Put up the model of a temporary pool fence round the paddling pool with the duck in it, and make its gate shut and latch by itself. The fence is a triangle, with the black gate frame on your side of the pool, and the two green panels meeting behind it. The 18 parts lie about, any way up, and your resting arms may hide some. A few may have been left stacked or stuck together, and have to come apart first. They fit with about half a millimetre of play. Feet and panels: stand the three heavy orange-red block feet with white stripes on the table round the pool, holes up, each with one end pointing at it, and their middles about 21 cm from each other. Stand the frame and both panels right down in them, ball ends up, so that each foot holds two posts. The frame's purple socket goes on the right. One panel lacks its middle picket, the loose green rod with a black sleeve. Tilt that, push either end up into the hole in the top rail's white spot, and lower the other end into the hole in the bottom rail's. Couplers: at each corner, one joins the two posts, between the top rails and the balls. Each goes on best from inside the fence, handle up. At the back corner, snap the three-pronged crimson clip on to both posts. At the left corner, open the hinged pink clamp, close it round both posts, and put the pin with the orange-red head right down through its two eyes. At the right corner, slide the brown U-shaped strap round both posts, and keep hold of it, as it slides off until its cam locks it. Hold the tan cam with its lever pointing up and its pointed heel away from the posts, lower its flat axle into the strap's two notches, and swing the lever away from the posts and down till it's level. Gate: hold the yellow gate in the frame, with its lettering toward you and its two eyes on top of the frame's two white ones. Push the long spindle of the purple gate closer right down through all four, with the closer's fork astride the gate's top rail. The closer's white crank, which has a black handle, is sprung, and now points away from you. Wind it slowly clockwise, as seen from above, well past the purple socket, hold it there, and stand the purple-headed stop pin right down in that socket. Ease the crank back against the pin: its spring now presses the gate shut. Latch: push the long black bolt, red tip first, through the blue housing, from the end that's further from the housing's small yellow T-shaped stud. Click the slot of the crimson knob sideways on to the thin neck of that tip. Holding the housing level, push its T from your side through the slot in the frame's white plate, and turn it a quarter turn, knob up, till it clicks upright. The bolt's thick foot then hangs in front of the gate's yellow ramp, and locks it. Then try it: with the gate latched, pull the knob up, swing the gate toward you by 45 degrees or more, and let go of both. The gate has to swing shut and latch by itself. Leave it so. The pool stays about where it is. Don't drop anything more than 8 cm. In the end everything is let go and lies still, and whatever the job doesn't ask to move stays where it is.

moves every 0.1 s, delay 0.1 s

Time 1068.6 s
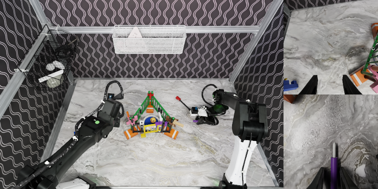C551 R579720378450586502503499600028 L460678365489570570599517500044

R500499503
R500499502
R500499502
hold
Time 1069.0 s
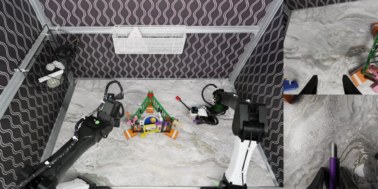C551 R579720378450586503504499600028 L460678365489570570599517500044

hold
R501499500500499500477
R500499500500499500477
R501499500500500500489
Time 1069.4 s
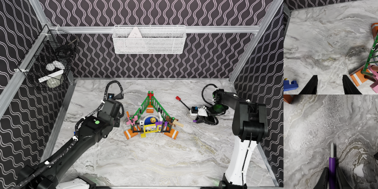C551 R579720378449586503504498600010 L460678365489570570599517500044

hold
hold
hold
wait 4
R498489491494501501491 L530486505502514495487
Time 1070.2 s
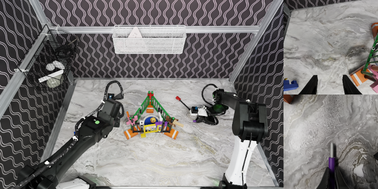C551 R579720378449586503504498600010 L460678365488570570599517500044

R496478481489502502491 L560472510504528489487
R494463482483512504491 L586458513508539485493
R491450485480523505491 L602447515513545482500
R486438491477535507491 L609446509518549481500
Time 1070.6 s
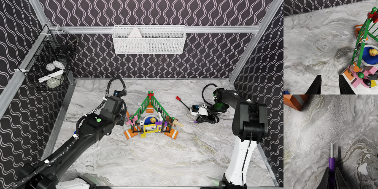C551 R578715375448585496511511599010 L477671367514568572596508475032

R481430495475542508491 L612447503522551480500
R475438491470546509490 L600469496519545484500
R470449486464548510490 L588487491516538488500
R467460480458548511490 L567509496509527494500
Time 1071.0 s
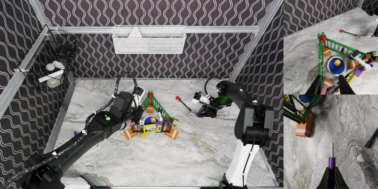C551 R574699376443582500543531585010 L501665367548556568581501442032

R467463481456547510490 L551527501502518499500
R469462482455546509490 L534519504501511499500
R470460483456546508490 L523505501502508497500
R470458482455545508491 L517489499504507495500
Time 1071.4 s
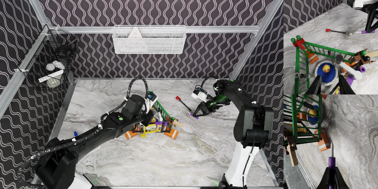C551 R565691370434575492570565530010 L513675367556558559572502430032

R471459481454543507491 L515486498504506495500
R472461480452542507491 L513488497504506496500
R473462480451540506491 L513488498503506496500
R474461480450539505491 L511489498503505496500
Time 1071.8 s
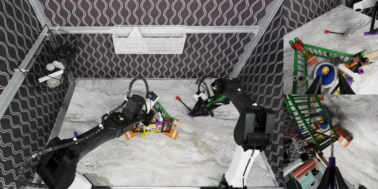C551 R559683366427568489568569477010 L514674367558556559570502429032

R474461479449538504491 L508492499502503497500
R475461480449536503491 L506494500
R476462481450534503491 L503496501
R478469481454529502491 L501497501
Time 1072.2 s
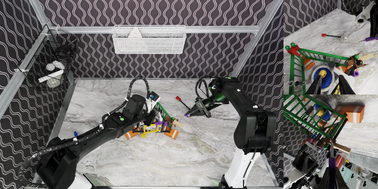C551 R552675361421559485549546426010 L517672366562553558568501427032

R479475482459524502491 L500498502
R483488479466517500491
R486500476471511500491
R491503480480507500491
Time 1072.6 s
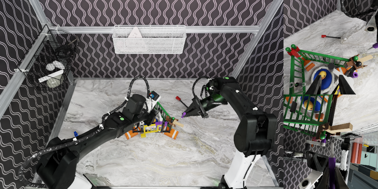C551 R546671356417552482529513405010 L517671366562552558568501426032

R495499487489504500491 L499502500
R497494493496502500491 L499502500
R497493495 L499502500
R497493495 L499502500
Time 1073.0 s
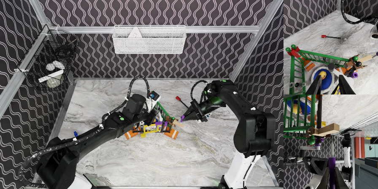C551 R545673353416551478525500403010 L517671366562552558568501426032

R497493494 L499502500
R498493495
R499496496
R500499498
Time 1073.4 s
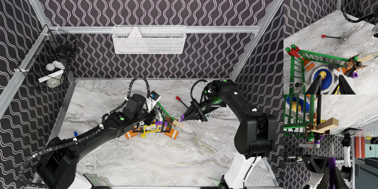C551 R545671352416550479525502403010 L517671366562552558568501426032

R500502498
R500502499
hold
hold
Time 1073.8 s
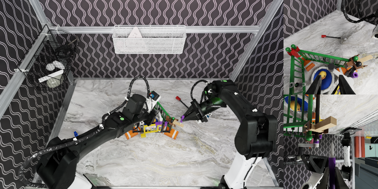C551 R545671352416550479525501403010 L517671366562552558568501426032

hold
L505504503
L509506506
L512506508
L512501509502500499500
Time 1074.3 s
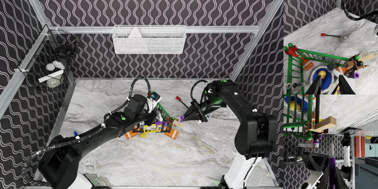C551 R545671352416550479525500403010 L518675367562555557567501426032

L510494508504499497500
L508492507504499497500
L508494507503499498500
L508496508
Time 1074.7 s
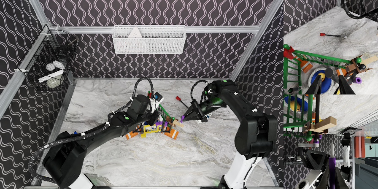C551 R544671352416550479525500403010 L521676368561555557567502426032

L508498508
L507498507
L505495505
L504493504502500498500
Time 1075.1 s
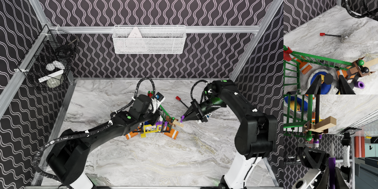C551 R544671352416550479525500403010 L522678369561555557567502426032

L503492503
L503492503
L503494503
L502495502
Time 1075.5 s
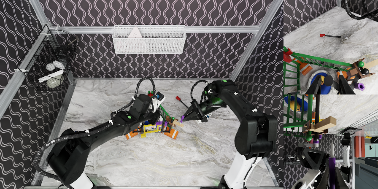C551 R544671352416550479525500403010 L522677370561554557567502426032

L502496502
L502496502
L502496501
L501498501
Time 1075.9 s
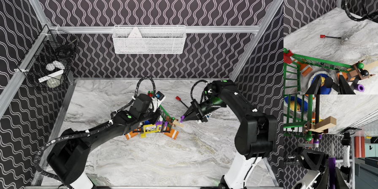C551 R544671352416550479525500403010 L523677370562554558567502426032

hold
hold
L500501499500500500474
L500501499499499500474
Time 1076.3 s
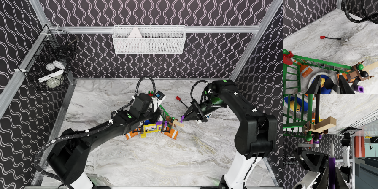C551 R544671352416550478525500403010 L523676370562553558567502426017

L500501500499499500488
L500501499499500500494
L500501499500500500494
L500501499500500500494
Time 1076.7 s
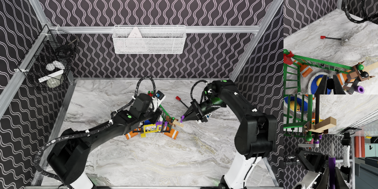C551 R544671352416550478525500403010 L523676370562553558568502427012

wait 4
L502501500
L504501501
L507501501
L508501501
L509501501
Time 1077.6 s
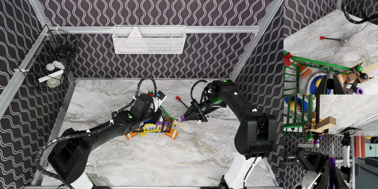C551 R544671352416550478525500403010 L525676370562552558568502426012

L508501500
L509501500
L510501499
L511501498
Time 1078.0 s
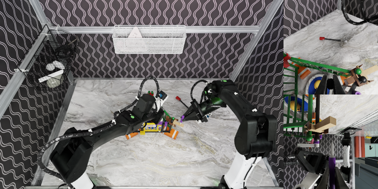C551 R544671352416550478525500403010 L526676370561553559569502427012

L512501497
L512501496
L513501495
L512501494
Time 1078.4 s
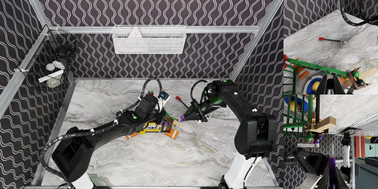C551 R544671352416550478525500403010 L528676370560553560570503428012

L513501494
L513501492
L513501491
L513501490
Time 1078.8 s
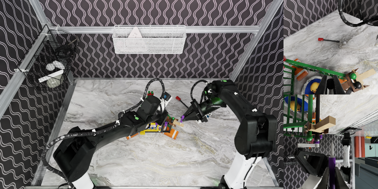C551 R544671352416550478525500403010 L530676369559553561570503429012

L513501489
L513501488499503499490
L513501486498503500490
L513501485498503500490
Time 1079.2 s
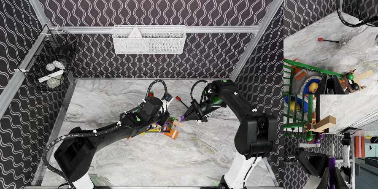C551 R544671352416550478525500403010 L531676368559552562571504430012

L513501484498504500490
L512501483498505499490
L511502482498505499490
L511502480498505499490
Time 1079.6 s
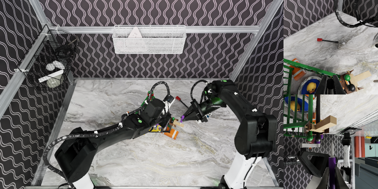C551 R544671352416550478525500403010 L533676367558552563572504431012

L510502479498505500490
L509502480497506500490
L507502483497506500490
L505502485497506500490
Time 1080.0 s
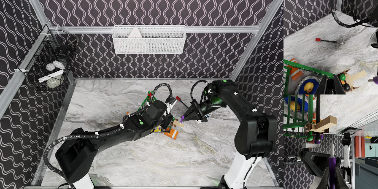C551 R544671352416550478525500403010 L535676365558552563572504430012

L505502485497505500490
L504502486497505500490
L504502486497505500490
L503502487497505500490
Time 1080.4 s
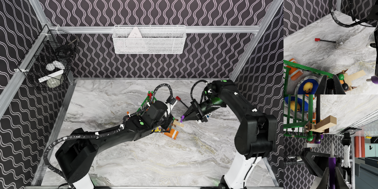C551 R544671352416550478525500403010 L535676364558552563571504430012

L503502489498504500490
L502502491498504500490
L501501493498503500490
L500501496
